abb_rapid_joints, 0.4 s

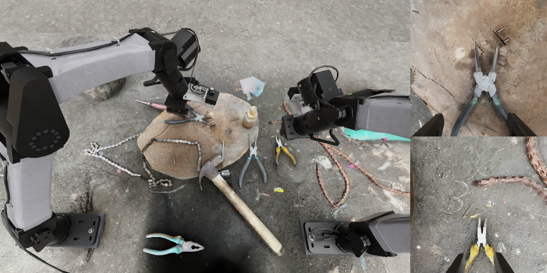R joints 19 93 48 -29 1 11, 299 -266 270, 26 8 -96, 14 -99 -4, 31. L joints -37 132 110 -58 14 68, 364 46 292, -2 -28 -96, -96 28 -6, 68. Camera 37 -12 808, 40 1 -92, 3 -100 0
T_ROB_R: MoveAbsJ [18.6,93.2,48.2,-28.6,1.4,10.5], vmax, fine, tool0;
T_ROB_R: g_MoveTo 30.5;
T_ROB_L: MoveAbsJ [-37.3,132.4,110.2,-57.9,14.0,68.0], vmax, fine, tool0;
T_ROB_L: g_MoveTo 67.8;

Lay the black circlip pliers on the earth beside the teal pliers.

T_ROB_R: MoveAbsJ [18.6,92.7,47.2,-30.2,1.4,10.5], vmax, fine, tool0;
T_ROB_R: g_MoveTo 30.8;
T_ROB_L: MoveAbsJ [-37.1,134.5,109.0,-58.5,14.5,68.5], vmax, fine, tool0;
T_ROB_L: g_MoveTo 68.1;
